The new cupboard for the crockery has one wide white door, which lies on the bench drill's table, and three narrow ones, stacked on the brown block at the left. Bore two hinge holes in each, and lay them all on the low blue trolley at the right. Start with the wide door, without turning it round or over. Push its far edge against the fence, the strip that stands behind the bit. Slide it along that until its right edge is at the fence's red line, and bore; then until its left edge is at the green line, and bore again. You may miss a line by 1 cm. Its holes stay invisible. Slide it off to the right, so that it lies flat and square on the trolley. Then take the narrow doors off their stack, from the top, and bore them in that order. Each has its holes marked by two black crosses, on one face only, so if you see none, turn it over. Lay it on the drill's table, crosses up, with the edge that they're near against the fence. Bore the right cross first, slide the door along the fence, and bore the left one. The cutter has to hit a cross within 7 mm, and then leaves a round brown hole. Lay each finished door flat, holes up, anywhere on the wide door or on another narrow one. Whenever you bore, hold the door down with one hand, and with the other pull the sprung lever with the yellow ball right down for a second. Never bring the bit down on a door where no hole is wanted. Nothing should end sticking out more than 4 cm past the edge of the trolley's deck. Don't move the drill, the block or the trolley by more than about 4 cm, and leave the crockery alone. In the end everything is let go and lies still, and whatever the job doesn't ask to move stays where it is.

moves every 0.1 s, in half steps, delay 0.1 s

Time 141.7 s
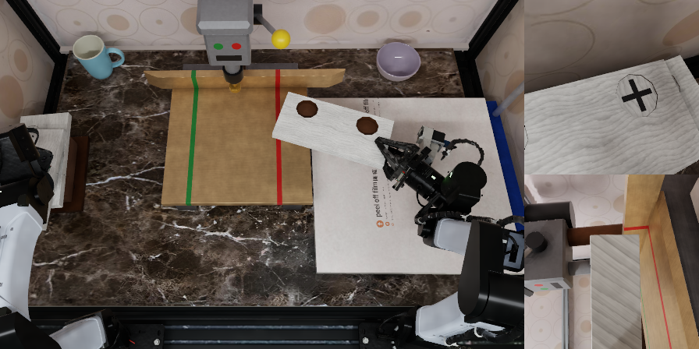C568 R562691343434503575498600493018 L378689326442564551535463586061

R659474464500582490490 L596484440599544438500
R662476464500584487490 L597472442598550436500
R668470466502590483490 L538490436582534436500
R673466468506594479490 L485512430564518433500
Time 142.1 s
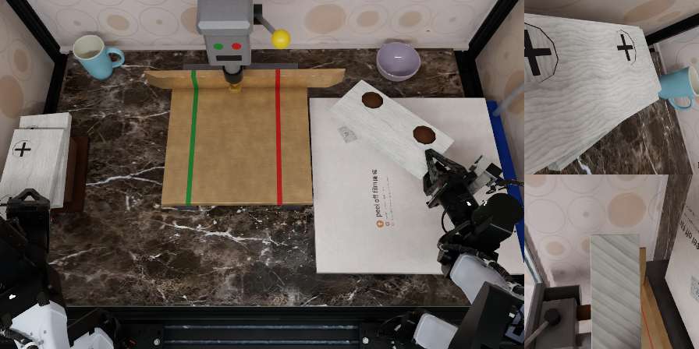C568 R587689336472510596499599490018 L386690308461544581524420556061

R660486484501594479490 L459530443542510435500
R647502497498592481490 L469532461535512441500
R623520516492582483490 L500506497529522466500
R605528528490574485490 L514486514523522487500
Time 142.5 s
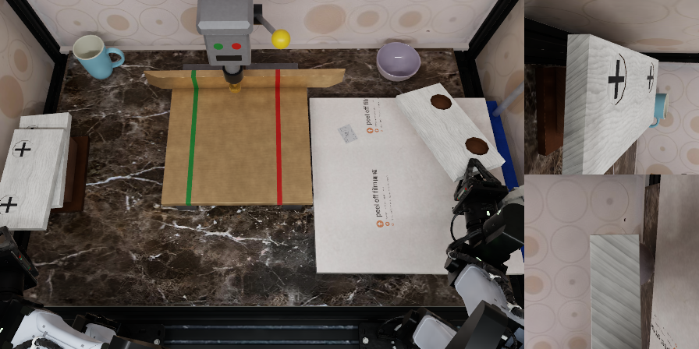C568 R610695333517520596500598480018 L375699294466542584489409540061

R580502538497556484490 L518472522517522502500
R568464545510542481490 L516472520514518504500
R557456529513534484490 L511480517511514501500
R543456512516524487490 L510482515510512502500
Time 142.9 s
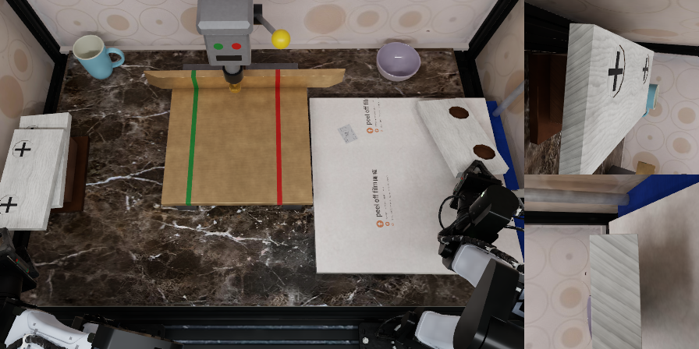C568 R618705338538531587498595468018 L376698294470538588488407536061

R532456505515518490490 L507486512507510502500
R527456504515514490490 L505492509506506501500
R523458507515512493490 L501494504
R521458506515512493490
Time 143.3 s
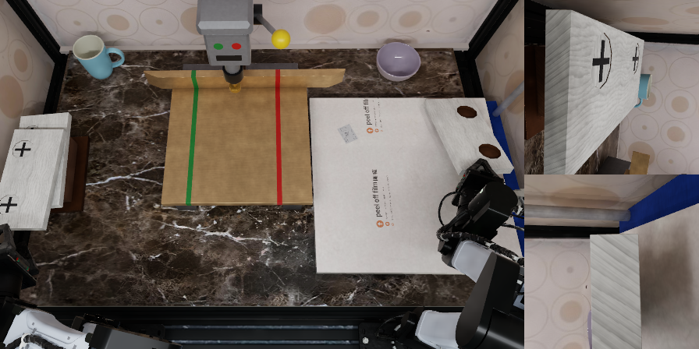C568 R620705338542530586498595468018 L377696296474535590491406533061

R518460509515510493490
R513462510513506494490
R504464512515500496490
R500464513513498497490
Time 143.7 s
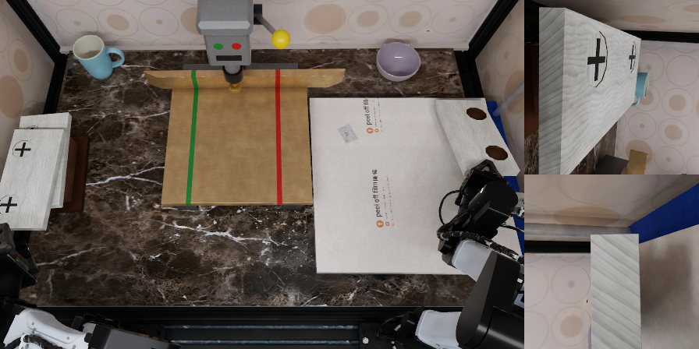C568 R623704337548529583498595468018 L378696296475534591491406532061

R496466514513496497490
R496468514513496497490
R495474509510496497490
R495482507507496499490
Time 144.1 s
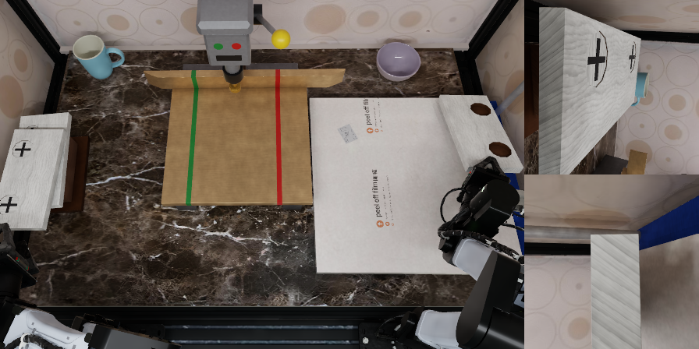C568 R623702338549526583499596471018 L378696296475534591490406532061

R494490502
R494496502
R496496501
R497496500
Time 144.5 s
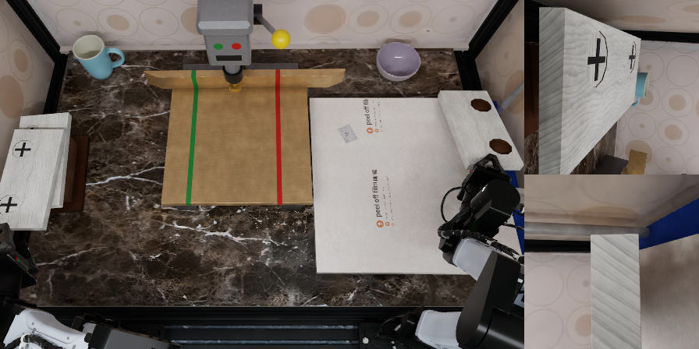C568 R623701339548524585500596473018 L378696296475534591490406532061

hold
hold
hold
hold
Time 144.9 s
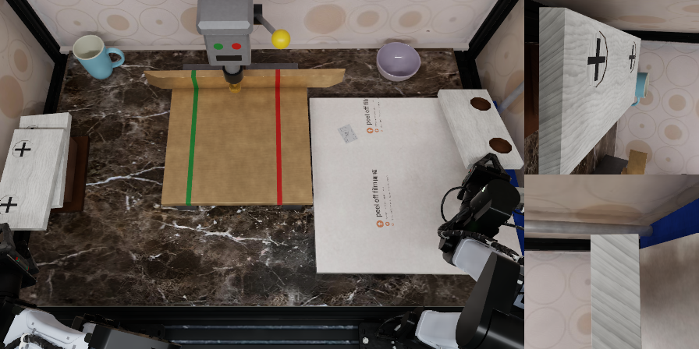C568 R622700339547523585500596474018 L378696296475534591490406532061

R502504499
R502504499
R502504499
hold
R502522499 L489484506512508521500
R500540497 L479468512524516542500
R500558497 L475510507526514535500
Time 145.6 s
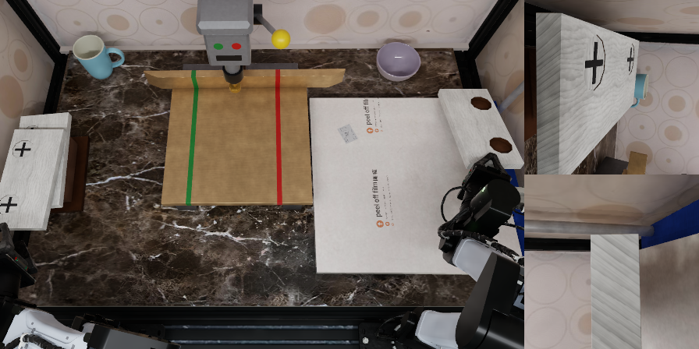C568 R622700339547523585500597474018 L376695296474531591494405531061

R501574494 L477558498524508520500
R497570490 L501580507516508497500
R496556488 L520570522512512490500
R497540490500500503514 L520520540513512503500
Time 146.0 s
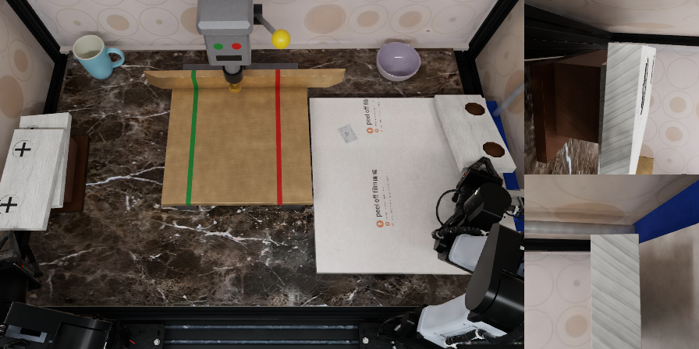C568 R623708340547523585500597474018 L374710296476527593490404525061

R496542488495500507512 L512490552510510512500
R496546488493502511522 L503476554510504515500
R497564487486502514511 L495478551507496512500
R497578487481502518517 L490486539505492506500
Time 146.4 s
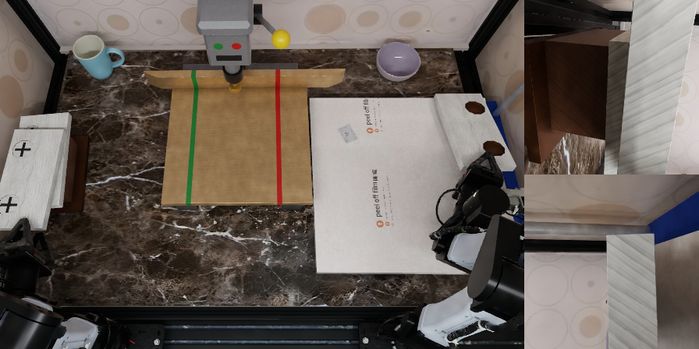C568 R623706341547517586500598481037 L377712305484524596492403523061

R498582488478502520511 L486486527505492506500
R500580490480502519517 L483486514503492507500
R501580492478502520512 L485488507502494506500
R501586489475500520517 L491490502504496505460
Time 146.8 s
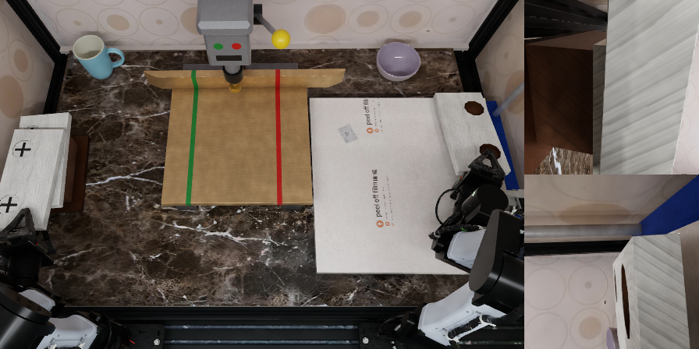C568 R623709342547519586495598481059 L376711309482523596493403522061

R500590487474500521511 L496492501503496503460
R495590471467496516506 L497494500503498503460
R492590452460494514500 L500508497497498497476
R474612421439482511500 L505516496497498490477
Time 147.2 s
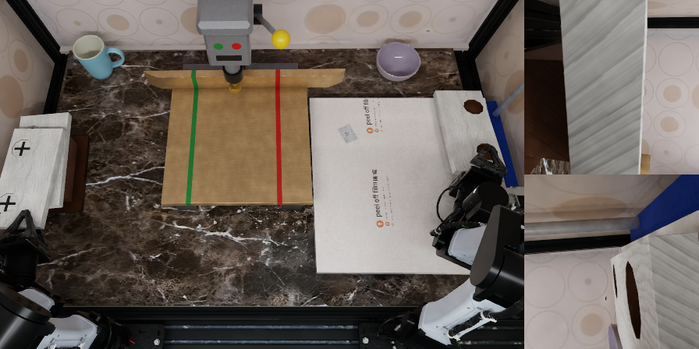C568 R624710344544521587491598481073 L375708310481519596498402519023

R451630395420468506500 L509524495496498483478
R435654370399458505500 L511510494500498477478
R426672354384450506500 L513494494501498473490
R422606375387444491500 L519450498508502481490
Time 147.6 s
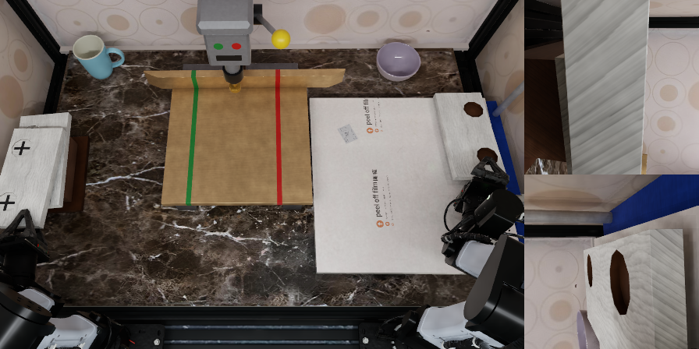C568 R622712335537535586499593463073 L375707310481518597497402518022

R417542395394436480500 L525418503513506487480
R412460440411432467500 L560420523510524490482
R412402471425430455500 L589410549510542500483
R376414471434434453500 L619410571509560508483
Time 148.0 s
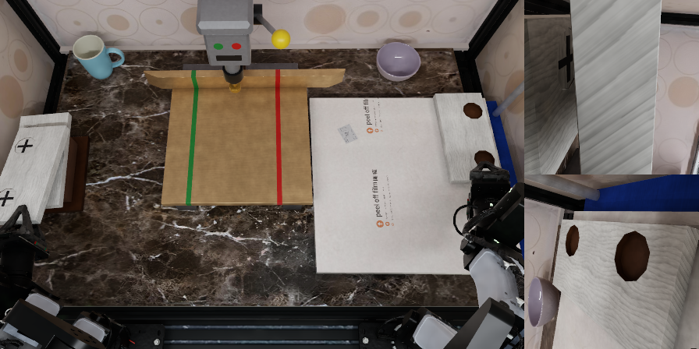C568 R618700331528549582526579444073 L381698311486516598490402515018

R354452459441440455500 L634412574510570512490
R344510441444452460489 L648424565508580517490
R358546440447462460489 L657434558508590519490
R367544451453466458494 L653446543508596522490
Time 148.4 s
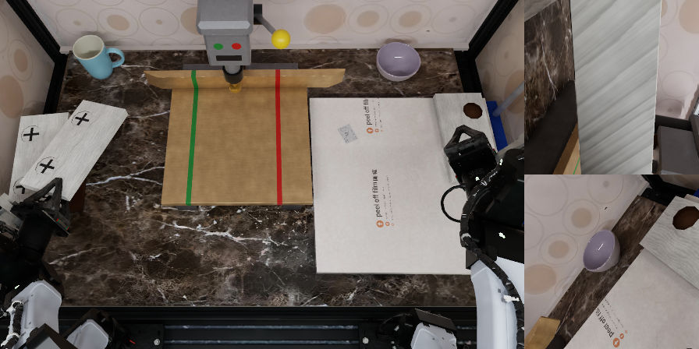C568 R593672334514543589564565459066 L402691323520518596493402520018

R375520460465468454500 L646458528508602522490
R384500468474470449500 L638462514513604523490
R389492474480474444500 L636460506519608520490
R395490485485478440500 L624470523524606514490
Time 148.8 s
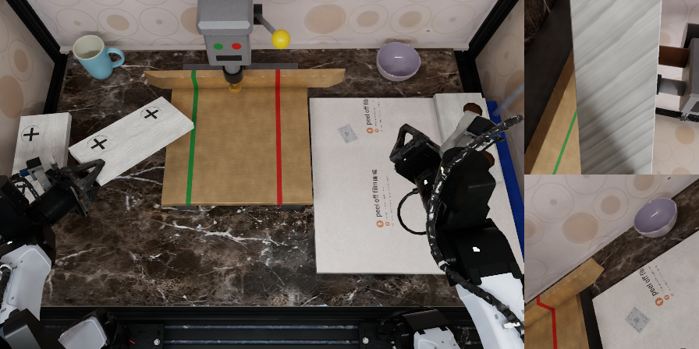C568 R565660331498538592582553480063 L423689331560526576511404525018

R395492498487484436500 L611480541524602504490
R394498509489490432500 L578494555522582495490
R390496517493494428500 L553496555522562490490
R386494521498494427500 L535478521522540482490
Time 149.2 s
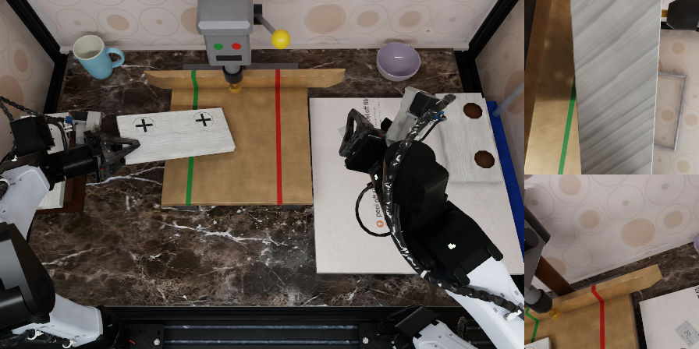C568 R540644332488529595592538500063 L437692343585532542528405516018

R381490525504494425500 L523470497517524483490
R381492540506492434500 L519466479512514483490
R379496554505492442500 L517464483508510481490
R428526576497500451500 L516464487508508481490
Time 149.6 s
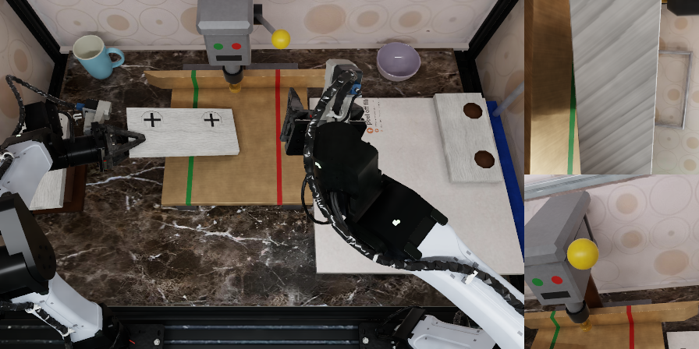C568 R517631336484520597597519512063 L438694346588531535530405508018

R470552586490508456500 L515464490508508481490
R499574562484510461500 L514464491508506481490
R509578539482508465500 L512464496509506482490
R504578517480504470500 L509464498509504482490
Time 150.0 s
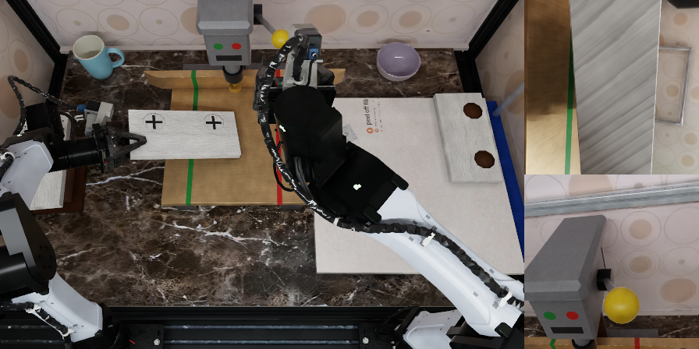C568 R510626345486516598599511512063 L439693344589530533529405509018

R501576514480502472500 L506468498509504485490
R501578514480504472500 L504472499508502488490
R501578514480504472500 L503478500507502492490
R502576512480504472500 L501484502506500495490
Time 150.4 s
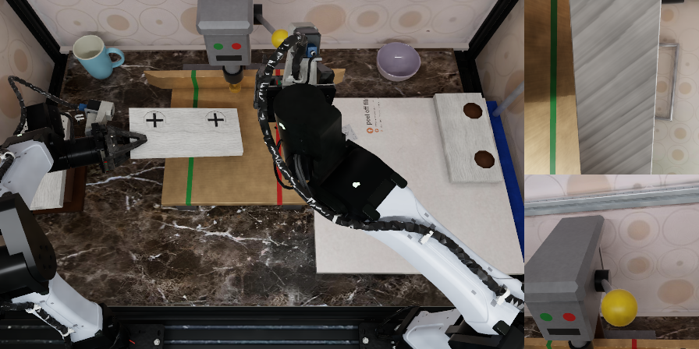C568 R510627346487517598599510512063 L440691344591525532524403506018

R505568506481502477500 L498490501
R508552501485502481500 L498494501
R510536497489502486500
R507528497492502491500
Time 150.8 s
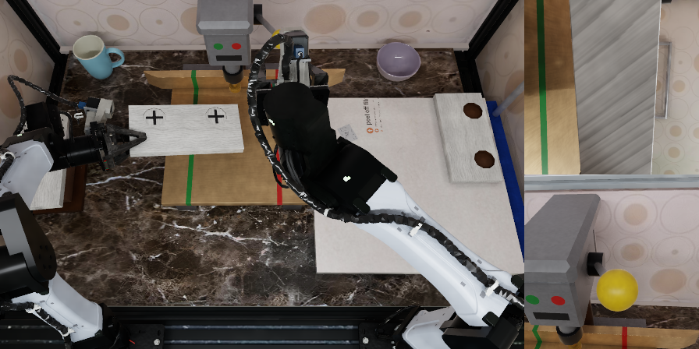C568 R509633348489523597599503511063 L441689345592522533522403504018

R503520497495502494500
R502514499
R500504497 L500506497
R499502498 L500508497
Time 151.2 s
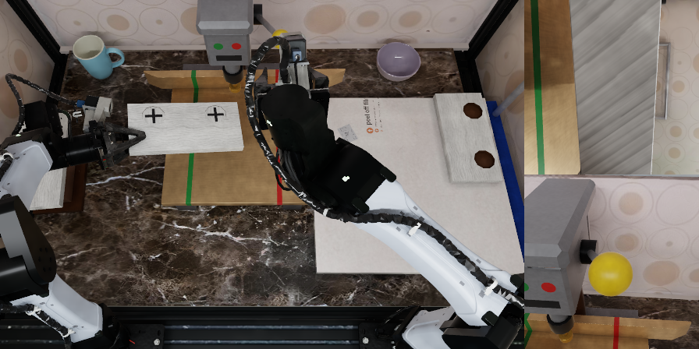C568 R510636347491526596600499510063 L441688345592522533522403503018

L500508497
L500506500
R497494500
R497494500
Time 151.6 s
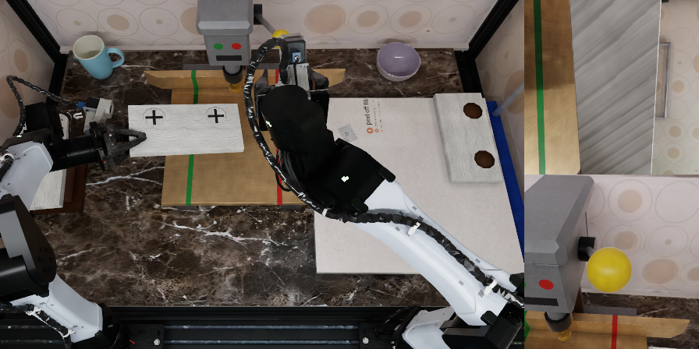C568 R511637347491526596600498509063 L441689344592522533522403504018

R500494500
R500494500
R500494500
R500494500
R497492515 L503524503
R497492531 L504548505
R493490552 L503568513
R490484567 L503578526
R487478570504496505500 L502570550
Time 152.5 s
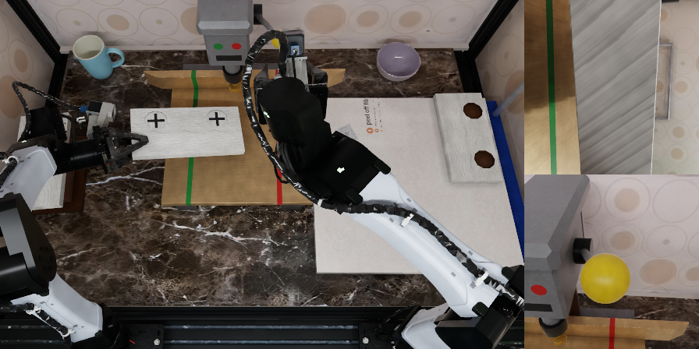C568 R511638352493527596600498508063 L441693345592522533522403503018

R484476569504494505500 L500556567
R486478555503492503500 L498530584
R487480547503492503500 L497516601502498506490
R489484524501492502500 L494510607501496507490
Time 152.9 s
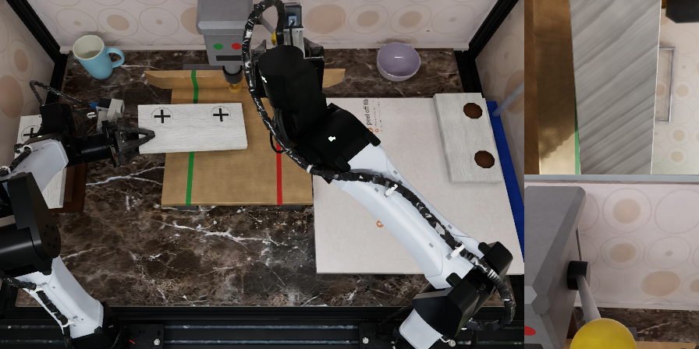C568 R510637363494527596600499507063 L442699353593520532520402503018

R490488513501494502500 L496508606498496507490
R493490503501494502500 L485508599501492507490
R493490503 L475510593503486507490
R493490503 L478520564509486514514
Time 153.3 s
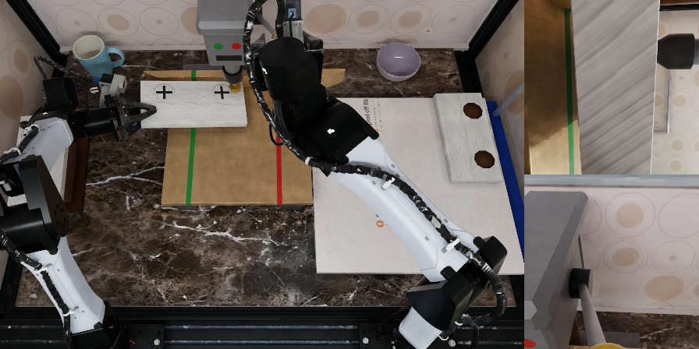C568 R509636365493526596600500508063 L441698367593518532518402503018

R495490504 L483522555520488522514
R495492504500496500460 L488528546529490533525
R498496504500498500460 L492542535527490537514
R500500503499498498460 L496554527527490543520
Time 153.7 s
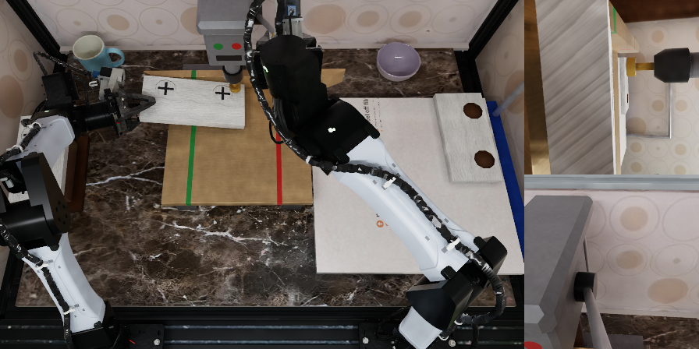C568 R508635365490526596600500510038 L441698371592518534521402497039

R501500502500500497470 L500560523527490545513
R501502502500500497470 L503564516527492545521
R501502502500500497470 L504562512527492545514
L504554512528494547521
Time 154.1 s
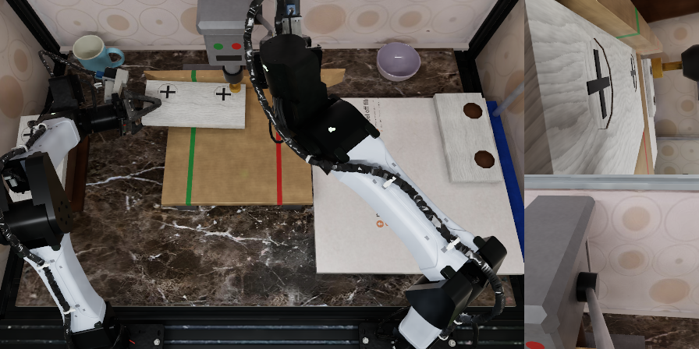C568 R508635365490526596599501510032 L442704371590526536532406488065

L503548513531494547514
L503540516531496547517
L499546514528494547510
L469546510520486543506
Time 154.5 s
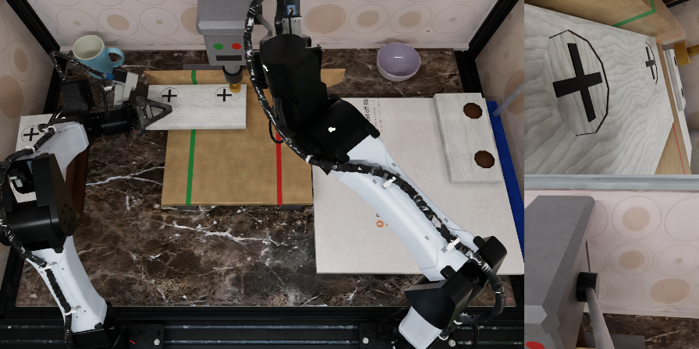C568 R508635365490526596599501510032 L446707370587532537543413475089

L444542504513478538500
L414532502509472536500
L393522504509466536500
L401516508512456547500
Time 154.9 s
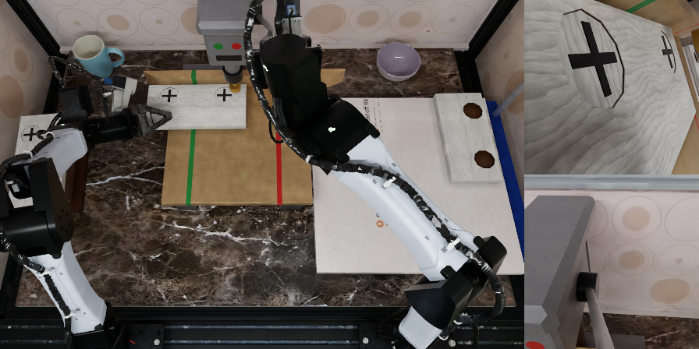C568 R508635365490526596599501510032 L442709368583537542551419472091

L421516507515450557500
L451512516520444569468
L468504531525438575468
L472500541529434577482
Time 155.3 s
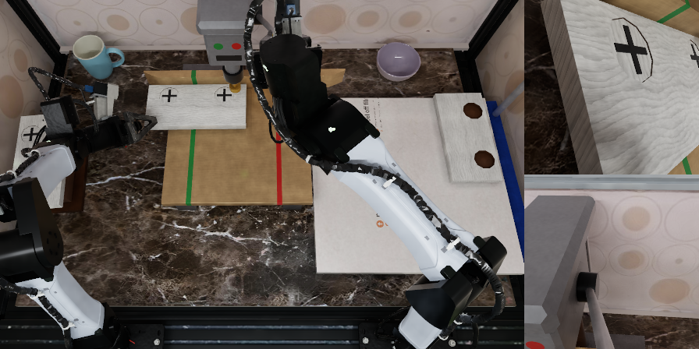C568 R508635365490526596599501510032 L435708365566548558570432476069

L461498544529428577500
L447496546528428570500
L443488544528432563500
L441486538524444545500
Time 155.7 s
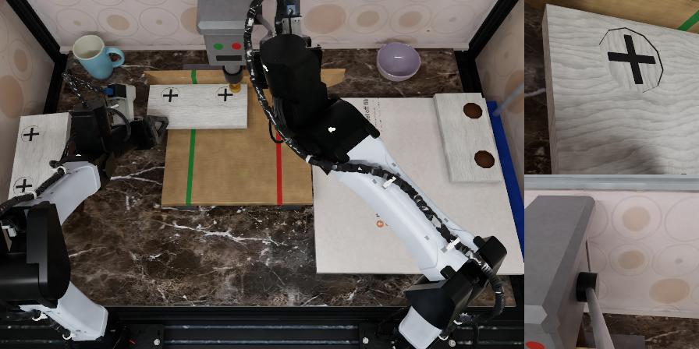C568 R508635365490526596599501510032 L440709366538557573590458486060

L438484532519456533500
L441484525516464523500
L444488520512470518500
L451492516510474515500
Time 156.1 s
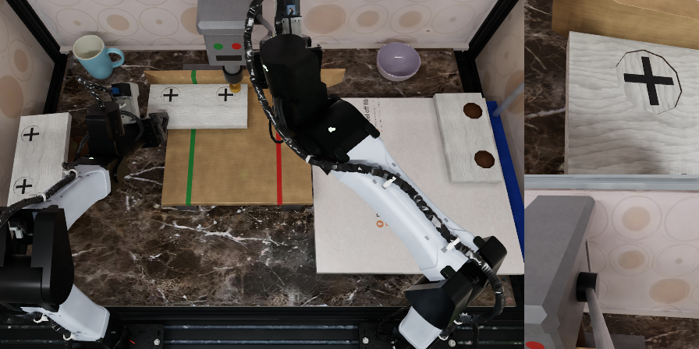C568 R508635365490526596599501510032 L438708369525556579595469493060

L454494514507476515500
L458496511506478513500
L464498509504480512500
L471500505502484509500
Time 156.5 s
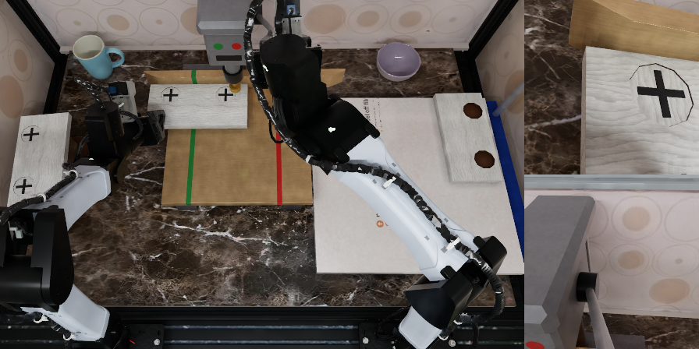C568 R508635365490526596599501510032 L436707370520554582596472496060

L477500503501488507500
L484500503499492506500
L490502500
L496500501
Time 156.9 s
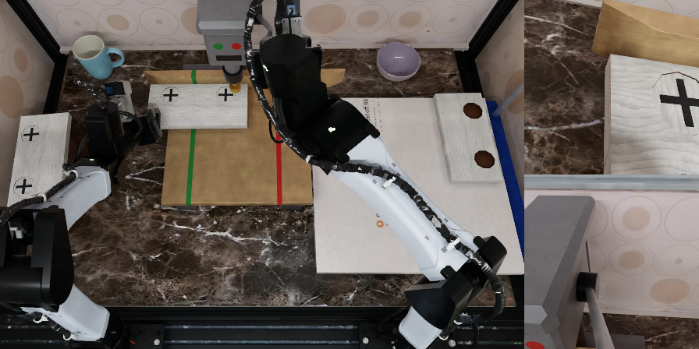C568 R508635365490526596599501510032 L433707371513554583597475501060

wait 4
L512508508
L519516518
L532516518
L539514517
